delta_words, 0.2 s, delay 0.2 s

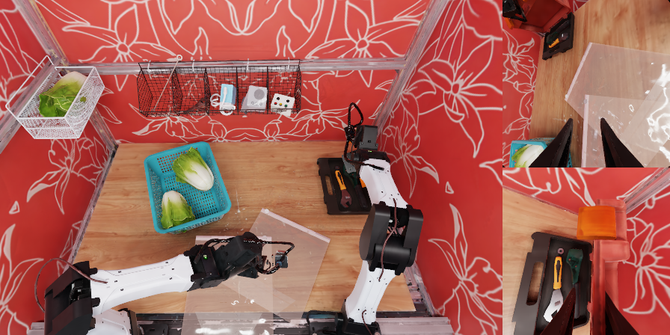R 372 745 608, 31 73 61, 90 -43 6, 33. L 22 767 290, 53 69 49, 3 56 -83, 39. Camera 913, -1 79 61, 100 1 0

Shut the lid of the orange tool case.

R left 53 down 43 near 6 tipnear 1 cw 3 tipright 9 close 1 L right 0 tipaway 0 open 1
